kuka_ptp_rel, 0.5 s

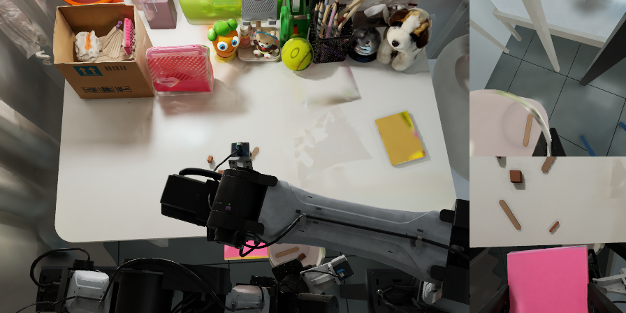R joints 74 105 89 -73 6 72, 113 18 124, 11 -1 -99, 3 -100 1, 70. L joints -95 127 56 10 -27 -22, 43 -117 -82, 42 -46 -78, -87 -46 -20, 5. Camera -2 -1 851, 30 5 -95, 1 -100 -5

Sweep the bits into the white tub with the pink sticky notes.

R: PTP_REL {A1 0.03, A2 0.13, A3 0.10, A4 0.08, A5 0.02, A6 0.00}
R: GRIP(63.9)
L: GRIP(0.0)
